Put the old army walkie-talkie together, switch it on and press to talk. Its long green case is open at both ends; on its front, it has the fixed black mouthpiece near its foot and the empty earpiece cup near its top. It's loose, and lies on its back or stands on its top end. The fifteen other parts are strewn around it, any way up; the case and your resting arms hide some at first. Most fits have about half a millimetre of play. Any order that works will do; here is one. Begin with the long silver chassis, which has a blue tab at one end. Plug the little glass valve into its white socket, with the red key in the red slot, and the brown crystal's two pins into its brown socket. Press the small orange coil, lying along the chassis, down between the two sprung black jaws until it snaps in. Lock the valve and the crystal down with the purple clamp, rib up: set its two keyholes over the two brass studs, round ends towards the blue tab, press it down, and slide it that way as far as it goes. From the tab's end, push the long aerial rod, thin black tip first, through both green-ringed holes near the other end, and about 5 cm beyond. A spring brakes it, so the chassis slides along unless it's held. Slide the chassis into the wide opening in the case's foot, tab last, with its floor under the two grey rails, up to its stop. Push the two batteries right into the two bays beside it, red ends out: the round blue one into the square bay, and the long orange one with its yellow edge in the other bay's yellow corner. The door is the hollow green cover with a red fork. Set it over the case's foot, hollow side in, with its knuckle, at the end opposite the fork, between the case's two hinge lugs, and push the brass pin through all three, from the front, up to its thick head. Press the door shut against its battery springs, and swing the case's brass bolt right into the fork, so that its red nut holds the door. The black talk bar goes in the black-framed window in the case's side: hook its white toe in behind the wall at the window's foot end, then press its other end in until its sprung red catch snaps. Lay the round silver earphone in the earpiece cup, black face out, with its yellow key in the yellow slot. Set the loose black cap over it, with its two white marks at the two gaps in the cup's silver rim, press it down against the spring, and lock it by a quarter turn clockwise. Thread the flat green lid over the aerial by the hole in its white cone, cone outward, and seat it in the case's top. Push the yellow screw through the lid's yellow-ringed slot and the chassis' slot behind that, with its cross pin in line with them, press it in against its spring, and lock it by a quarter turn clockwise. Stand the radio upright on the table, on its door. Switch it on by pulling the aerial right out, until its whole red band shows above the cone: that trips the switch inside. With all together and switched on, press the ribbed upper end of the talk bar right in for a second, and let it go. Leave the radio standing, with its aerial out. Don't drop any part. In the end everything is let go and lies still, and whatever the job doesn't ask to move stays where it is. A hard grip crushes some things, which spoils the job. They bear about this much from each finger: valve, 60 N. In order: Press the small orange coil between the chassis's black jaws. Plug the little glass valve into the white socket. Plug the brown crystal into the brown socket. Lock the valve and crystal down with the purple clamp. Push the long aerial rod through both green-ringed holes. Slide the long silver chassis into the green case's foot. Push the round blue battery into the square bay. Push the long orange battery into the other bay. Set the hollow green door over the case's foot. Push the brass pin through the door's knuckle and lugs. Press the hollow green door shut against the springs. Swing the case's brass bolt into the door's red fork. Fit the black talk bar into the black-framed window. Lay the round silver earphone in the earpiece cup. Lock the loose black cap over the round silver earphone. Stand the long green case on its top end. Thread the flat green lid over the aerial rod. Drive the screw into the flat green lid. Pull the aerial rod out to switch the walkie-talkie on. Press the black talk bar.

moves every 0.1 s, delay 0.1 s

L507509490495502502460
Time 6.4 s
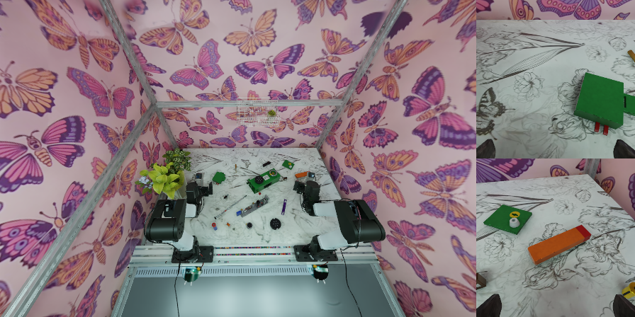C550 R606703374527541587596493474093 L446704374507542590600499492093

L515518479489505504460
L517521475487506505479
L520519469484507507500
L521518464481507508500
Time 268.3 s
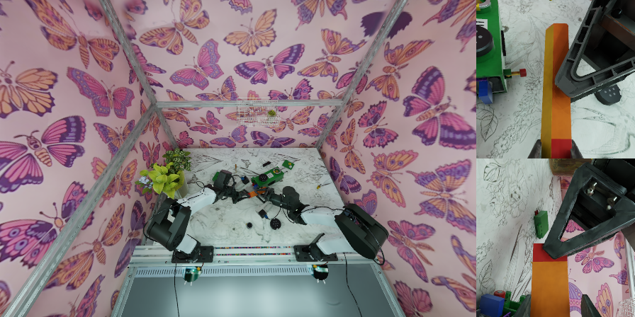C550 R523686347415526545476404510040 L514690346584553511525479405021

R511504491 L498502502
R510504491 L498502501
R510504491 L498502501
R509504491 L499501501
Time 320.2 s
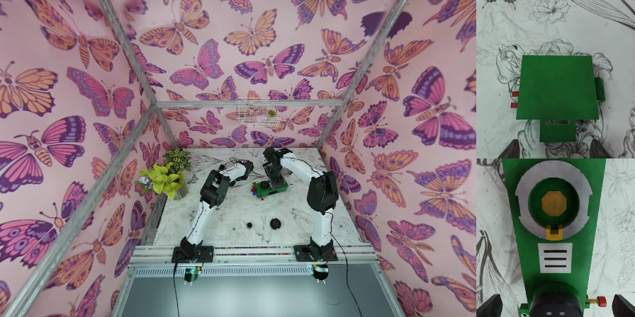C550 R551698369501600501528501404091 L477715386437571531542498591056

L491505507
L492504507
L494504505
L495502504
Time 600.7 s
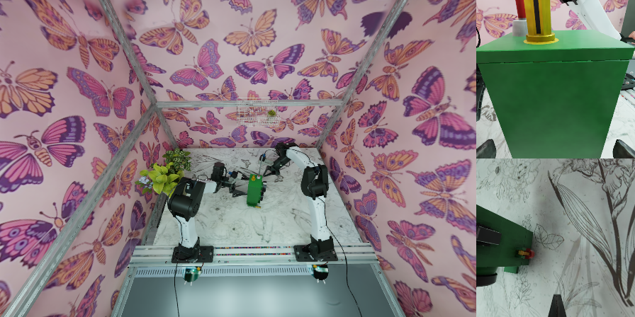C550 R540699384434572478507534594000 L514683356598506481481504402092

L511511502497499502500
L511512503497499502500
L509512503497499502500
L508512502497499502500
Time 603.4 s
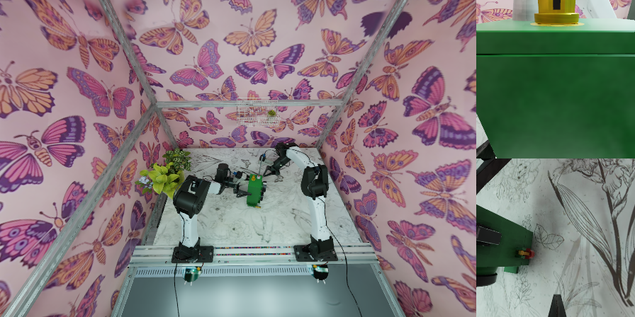C550 R540699384434572478507534594000 L519686356598507481481502402092

L508500498
L509500498
L508501499499500501500
L508501499
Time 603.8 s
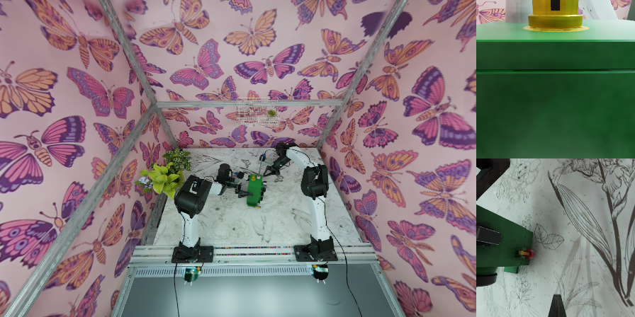C550 R540699384434572478507534594000 L522686355598507480480502402092

L505501500
L503501501
hold
hold
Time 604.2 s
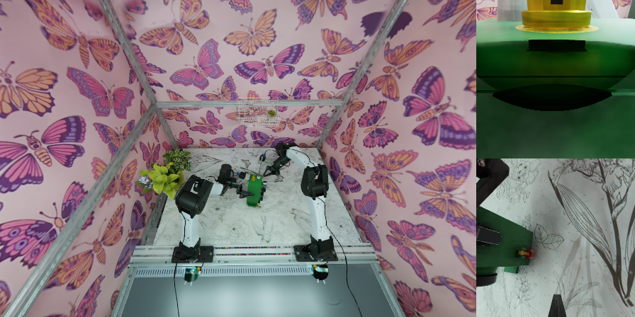C550 R540699384434572478507534594000 L523686355598507480480501402092

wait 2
L500500500500500500493
L500500500500500500493
L500500500500500500486
L500500501500500500486
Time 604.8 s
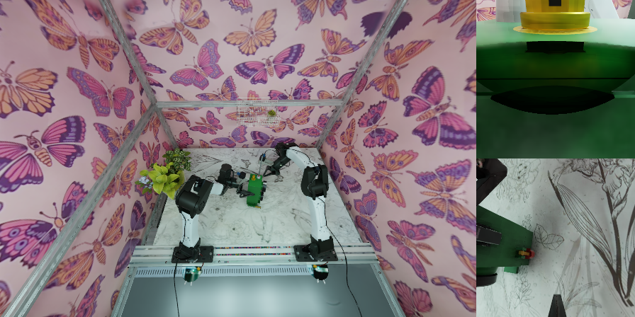C550 R540699384434572478507534594000 L524686355598507480479501402084

L500500501500499500486
L500501502500499500486
L500501502500499500493
L500500501500499500493
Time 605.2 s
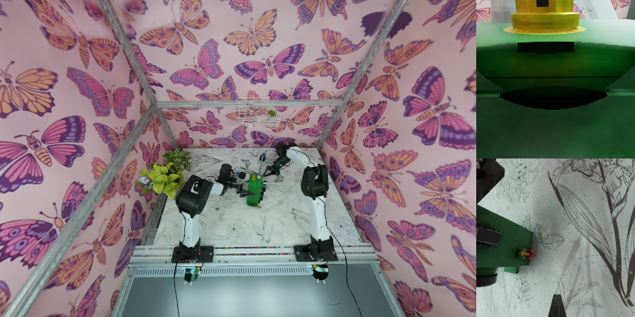C550 R540699384434572478507534594000 L524686355598507479479501402081

L500500501500500500493
hold
hold
hold
hold
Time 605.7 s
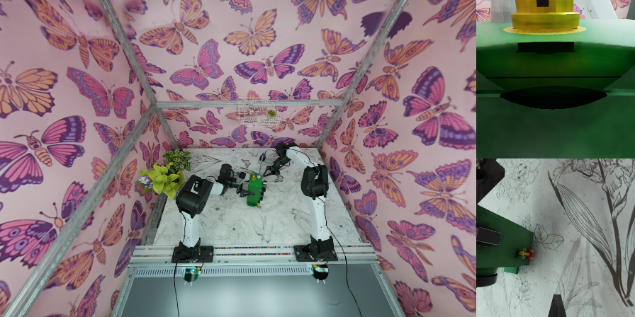C550 R540699384434572478507534594000 L524686355598507479479501402081

hold
hold
hold
hold
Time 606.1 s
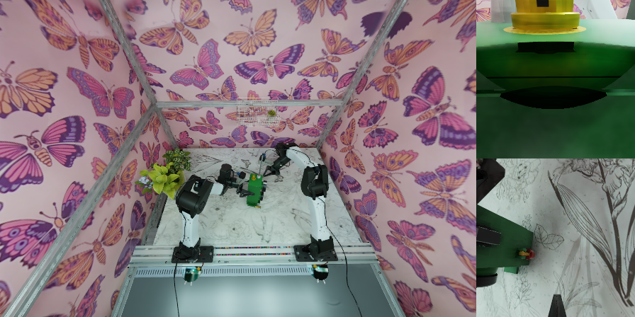C550 R540699384434572478507534594000 L524686355598507479479501402081

hold
hold
hold
hold
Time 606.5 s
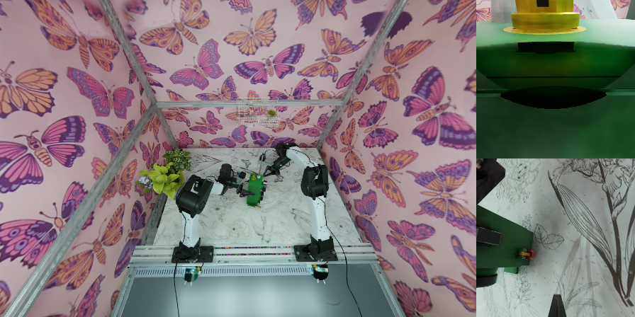C550 R540699384434572478507534594000 L524686355598507479479500402081

hold
L499500500500499500514
L498500501500499500512
L499500501501499500508
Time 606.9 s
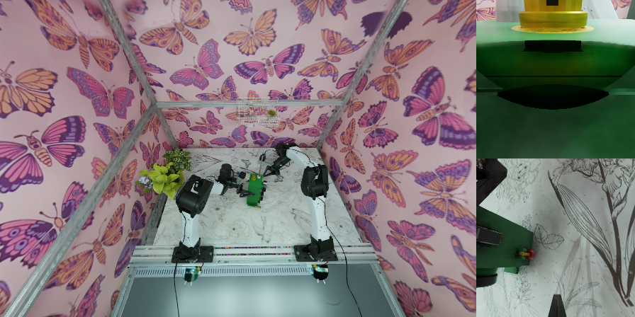C550 R540699384434572478507534594000 L524686356598507481481501402091

L499499498
L499499498
L499499498
L499499498
L499499498
L499499498
L499499498
L499499498
L499499498
L499499498
L499499498
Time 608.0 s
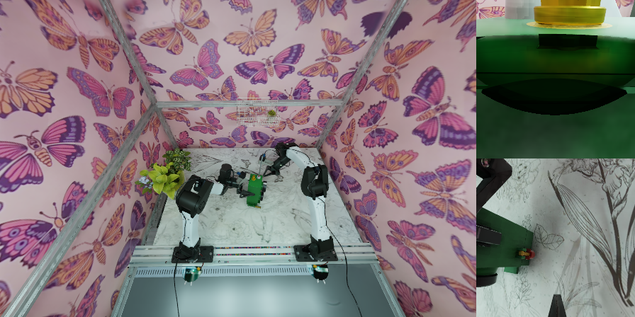C550 R540699384434572478507534594000 L524686356598507481481501402092

L499499498
L497499498
L495499497
L492499498
L489498498
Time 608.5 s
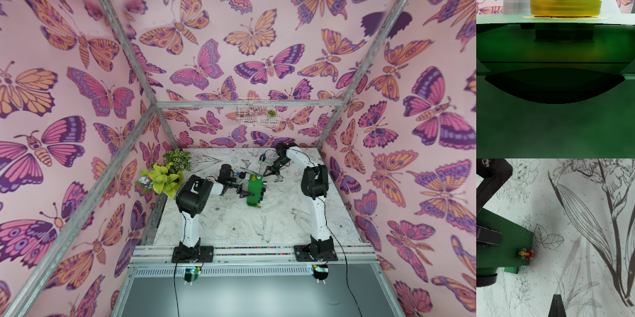C550 R540699384434572478507534594000 L523687356598508481481501402092

L487496498
L485494498
L482493498
L480493498
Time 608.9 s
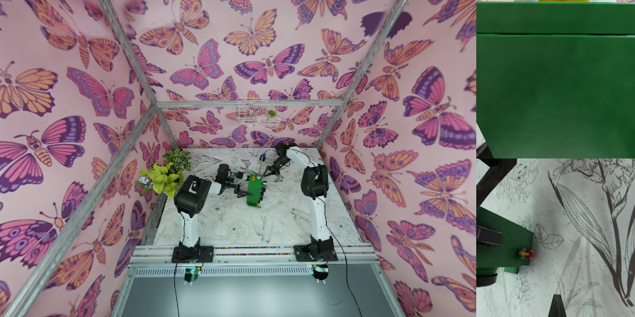C550 R540699384434572478507534594000 L519688357598508482482501402092

L477493498499501499500
L478492497
L482490497
L486489497500502498500
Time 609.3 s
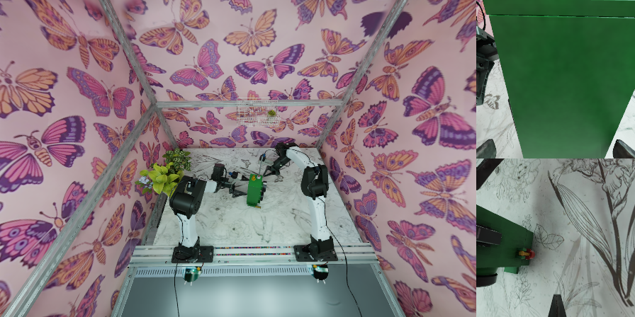C550 R540699384434572478507534594000 L512688358598509485484501401092

L488490496
L488490495499501498500
L489489497
L490488497
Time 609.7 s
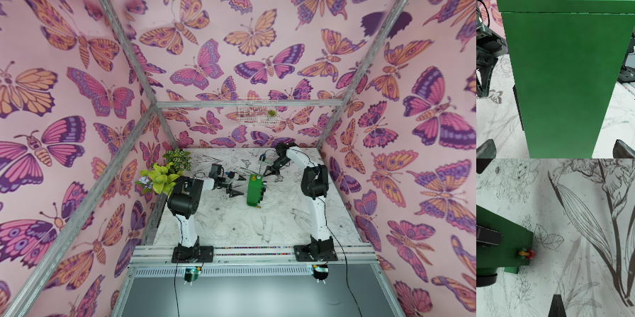C550 R540699384434572478507534594000 L508688358598510486486501401092

L491487498500501497500
L491488497499501497500
L493489495498501497500
L496488496499501497500
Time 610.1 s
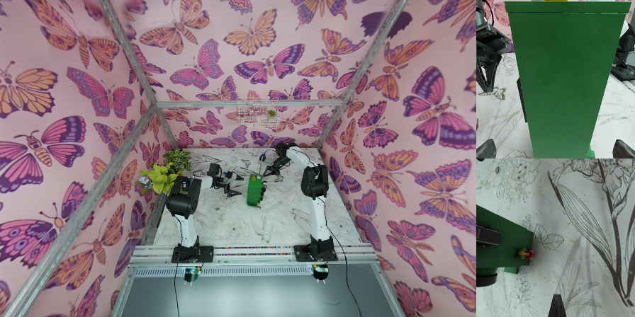C550 R540699384434572478507534594000 L505688358599510487487501401092

L499487497500502497500
L500486497500502496500
L500487497499502497500
L500487498499502497500
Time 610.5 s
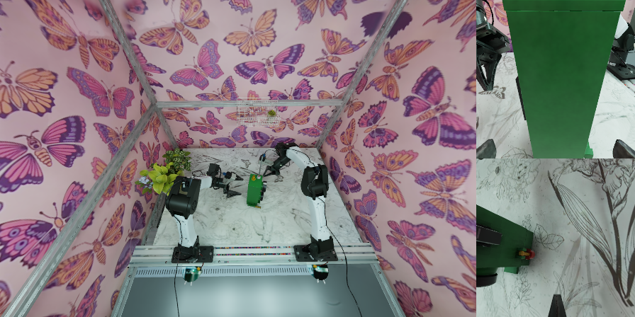C550 R540699384434572478507534594000 L505688358599510487486502401092

L500489498499502497500
L500492499
L500496499
hold
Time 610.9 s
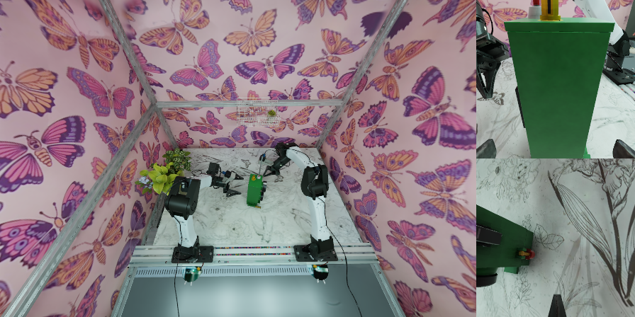C550 R540699384434572478507534594000 L505685357599507485485501401092

hold
hold
hold
hold
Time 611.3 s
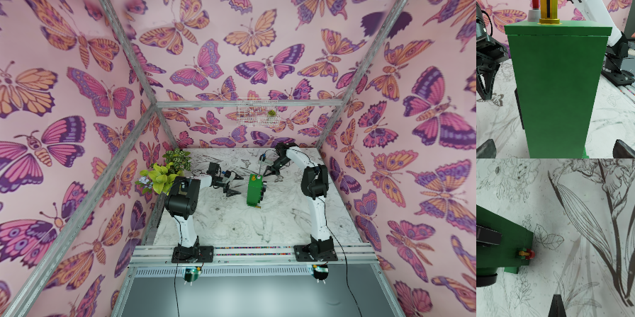C550 R540699384434572478507534594000 L505685357599507485485501401092

hold
hold
hold
hold
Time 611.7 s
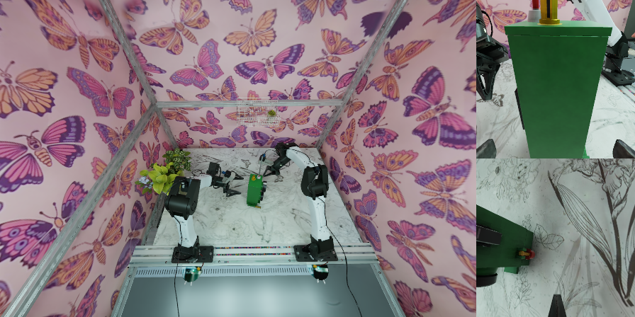C550 R540699384434572478507534594000 L505685357599507485485501401092

hold
hold
hold
hold
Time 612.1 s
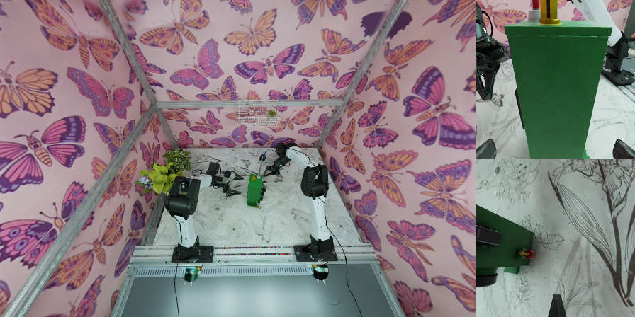C550 R540699384434572478507534594000 L505685357599507485485501401092

hold
hold
hold
hold
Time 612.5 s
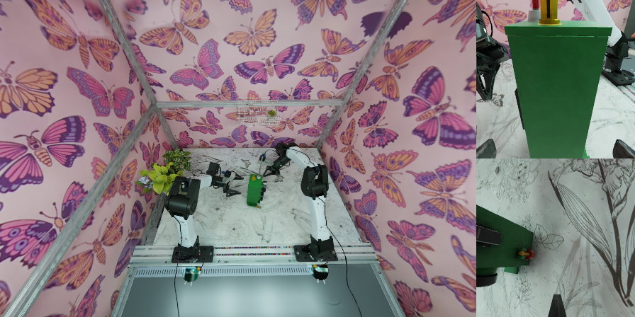C550 R540699384434572478507534594000 L505685357599507485485501401092

done
